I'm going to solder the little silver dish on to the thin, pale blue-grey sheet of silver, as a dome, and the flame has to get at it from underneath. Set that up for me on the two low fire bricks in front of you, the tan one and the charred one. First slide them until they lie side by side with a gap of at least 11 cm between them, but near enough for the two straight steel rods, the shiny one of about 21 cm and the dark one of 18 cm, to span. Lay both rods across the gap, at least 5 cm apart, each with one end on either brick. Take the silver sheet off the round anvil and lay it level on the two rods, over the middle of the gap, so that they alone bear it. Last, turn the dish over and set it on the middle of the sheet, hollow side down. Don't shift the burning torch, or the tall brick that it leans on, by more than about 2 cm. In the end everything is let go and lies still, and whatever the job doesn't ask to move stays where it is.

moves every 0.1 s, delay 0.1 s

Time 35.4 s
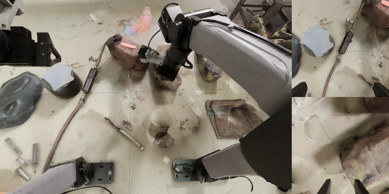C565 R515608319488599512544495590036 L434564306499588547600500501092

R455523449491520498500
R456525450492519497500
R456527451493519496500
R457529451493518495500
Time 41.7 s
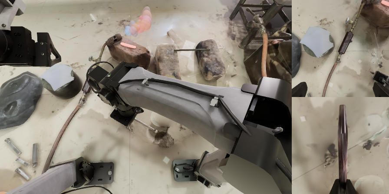C565 R491618290498600499547502588009 L434564306499588547600500501092

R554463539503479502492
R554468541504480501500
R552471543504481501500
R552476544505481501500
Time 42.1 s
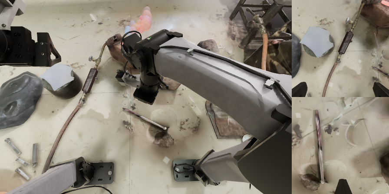C565 R508610306496600503537499593000 L434564306499588547600500501092

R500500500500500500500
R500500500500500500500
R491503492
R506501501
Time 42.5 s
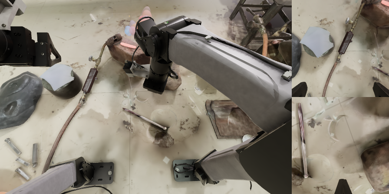C565 R510608310495600506533496594000 L434564306499588547600500501092

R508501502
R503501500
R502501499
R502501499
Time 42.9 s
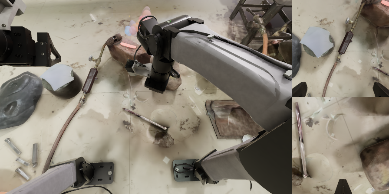C565 R512608311496600506535496594000 L434564306499588547600500501092

R494509494499505502514
R486517488499510503509
R477531474497512503521
R470538463495513502512
R469537460495511501520
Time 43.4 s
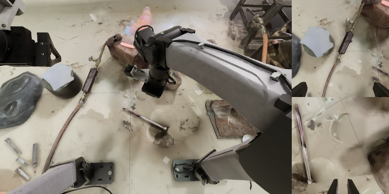C565 R508616305497600503541499591022 L434564306499588547600500501092

R471534462496510501512
R479529467496506500513
R486527469495503499507
R492518480496502499505
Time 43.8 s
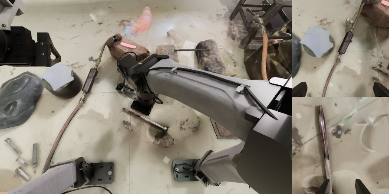C565 R501625294499600499544501590040 L434564306499588547600500501092

R495510488497502500500
R497505493498502501500
R498504494498502501500
R499504493497501501500
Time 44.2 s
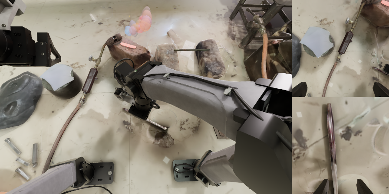C565 R500627293499600499545501589041 L434564306499588547600500501092

R499504492497501500500
R500503493
R500502495
R500502496
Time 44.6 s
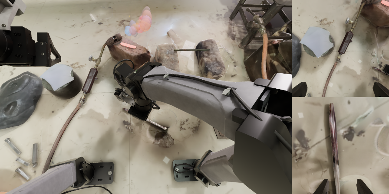C565 R500628291499600497546503589041 L434564306499588547600500501092

R501501498
hold
hold
hold
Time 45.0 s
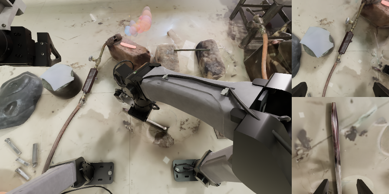C565 R500628291499600497546503589041 L434564306499588547600500501092

R501503499
R500505498
R500507497
R498508498501499500494
R497508500502499501494
R496507501
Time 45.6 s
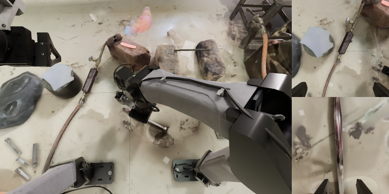C565 R500630289500600495545504589036 L434564306499588547600500501092

R497507502
R496508503
R496507503
R496508503
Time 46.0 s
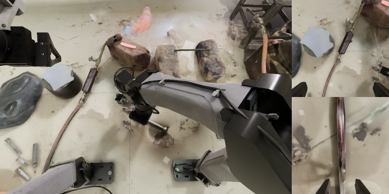C565 R500633288500600495545504589036 L434564306499588547600500501092

R497508504
R497507504
R497507504
R497508504
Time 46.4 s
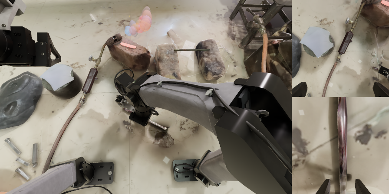C565 R500635288500600495545504589036 L434564306499588547600500501092

R497507504
R497508504
R497508504
R500500500500500500500
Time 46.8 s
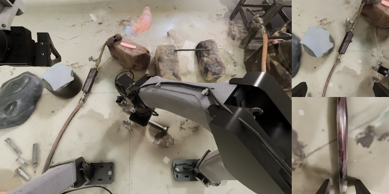C565 R500637288500600495545504589036 L434564306499588547600500501092

R500500500
R499499500
R499498501
R499497501
R499496501
R499496501
R499497501500500500464
R499497501501500501464
R499497501500500501486
R499497501501500501491
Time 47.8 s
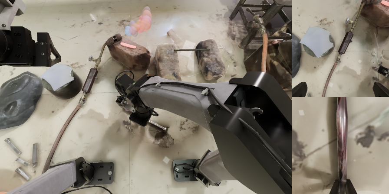C565 R500637288500600495545504589010 L434564306499588547600500501092

R499497501501500500491
R499497501501500500491
R499497501
R500497501
R500498501
R500498501
R500498502
R500498502
R500498502
R499498502
R499498502
R499498502
R499498501
R499498501
R499498501
R499498501
R499498501
R499498501
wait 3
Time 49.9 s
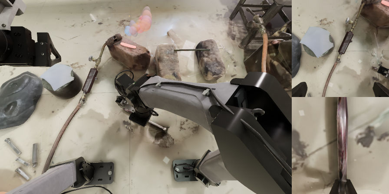C565 R500636288500600495545504589010 L434564306499588547600500501092

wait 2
R506489495497498498491
R511479490495497496491
R517462496495492497491
R523452503496488498491
R532449518499484500491
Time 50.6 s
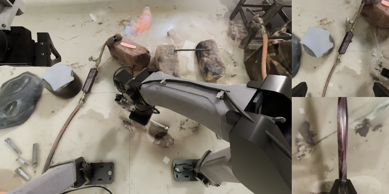C565 R501626288501600495541505591010 L434564306499588547600500501092

R540452528500483501491
R547460536501482501491
R547466540502482501491
R548474545503481500491
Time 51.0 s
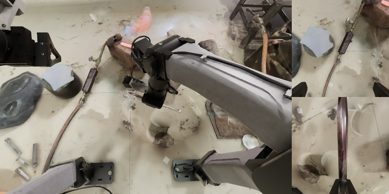C565 R514610302497600500533502594010 L434564306499588547600500501092

R547479549504481500491
R547489553504481499491
R548500555502481498491
R548510555500479496491
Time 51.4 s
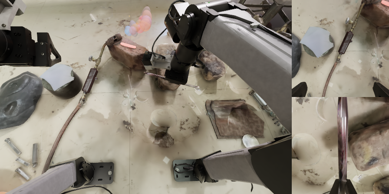C565 R530600319495599509523492597010 L434564306499588547600500501092

R547512554499478496491
R546511555500477496491
R546511555501477496491
R544516555502479496491
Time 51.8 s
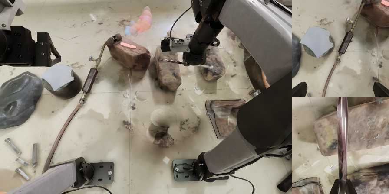C565 R545599338497599513508487599010 L434564306499588547600500501092

R542523555503481496491
R532535545502486497491
R524544538501490498491
R512545525500494499491
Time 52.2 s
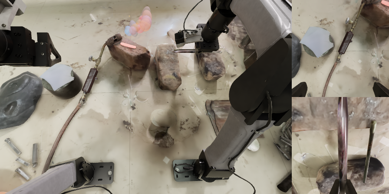C565 R557603351500599516496484599010 L434564306499588547600500501092

R506542518500496500491
R503538507499498501491
R502539498496498501491
R502533498496498501491
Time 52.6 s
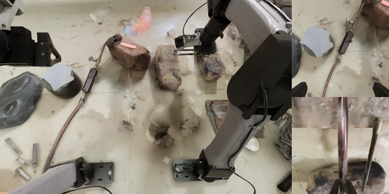C565 R558610353500599515494485599010 L434564306499588547600500501092

R502523502
R503518505
R502518504
R502518503
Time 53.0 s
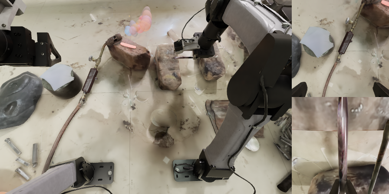C565 R558611353500599515494485599010 L434564306499588547600500501092

R502518502
R502516502
R502513502
R501511502
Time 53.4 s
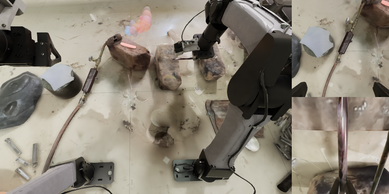C565 R558614353500599515493485599010 L434564306499588547600500501092

R499508500
R498505499
R498501498
hold
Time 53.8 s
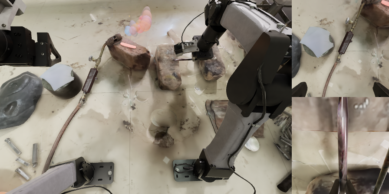C565 R558616353499599514492486599010 L434564306499588547600500501092

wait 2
R500500498
R500501498501500500491
R500503497
R501501497
R501499498 L499499502501502501500
